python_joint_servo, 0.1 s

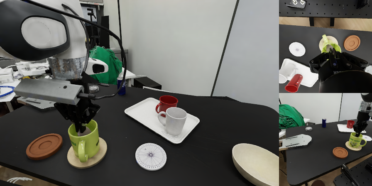R joints 15 1 -18 -169 9 170 -12, 320 -27 111, -2 2 -100, 1 100 2, 11. Camera 33 -261 392, 89 17 -43, 20 -98 3
arm.servo_j([0.265, 0.026, -0.321, -2.948, 0.160, 2.970, -0.206])
arm.gripper.move(0.011)

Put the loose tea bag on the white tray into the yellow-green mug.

arm.servo_j([0.253, 0.102, -0.256, -2.930, 0.307, 3.040, -0.306])
arm.gripper.move(0.000)
